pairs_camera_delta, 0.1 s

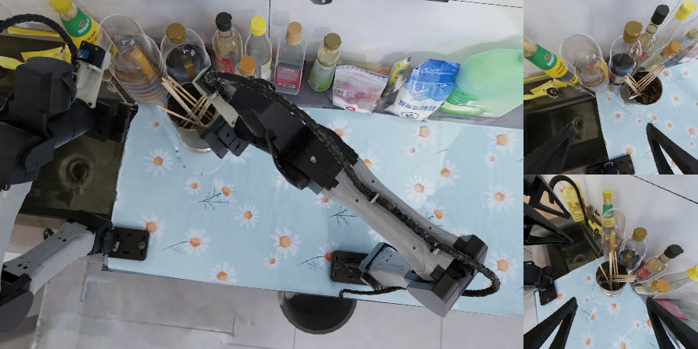R -78 -115 764, -63 -37 68, 62 -77 16, 92. L -270 -130 776, 23 -40 89, 93 36 -8, 93. Camera 1021, 0 -20 -98

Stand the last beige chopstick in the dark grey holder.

R: position x=+3 y=+0 z=-6 rotation rx=+0.0 ry=+0.4 rz=-0.5 grip=+1 | L: position x=+0 y=+0 z=+0 grip=+1
